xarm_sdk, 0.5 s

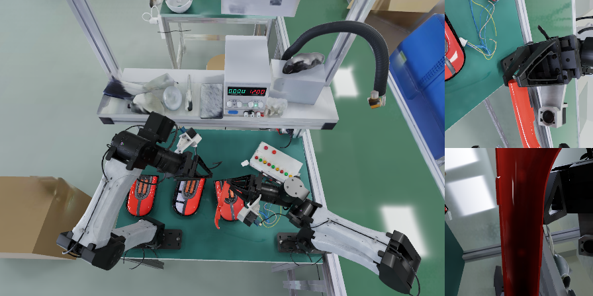R 130 8 276, 21 98 7, 17 -11 98, 18. L 126 88 340, -7 -77 -64, -21 -61 76, 55. Camera -147 31 971, 50 1 -86, 2 -100 1
right.set_servo_cartesian([129.5, 8.3, 275.8, 86.0, -11.0, 168.7])
right.set_gripper_position(163)
left.set_servo_cartesian([125.7, 88.5, 340.4, 129.8, -6.9, -10.6])
left.set_gripper_position(493)

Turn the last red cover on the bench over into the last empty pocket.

right.set_servo_cartesian([123.6, -10.3, 336.0, 70.6, 1.0, 172.7])
right.set_gripper_position(110)
left.set_servo_cartesian([107.1, 54.2, 388.3, 119.0, -6.7, -14.1])
left.set_gripper_position(491)
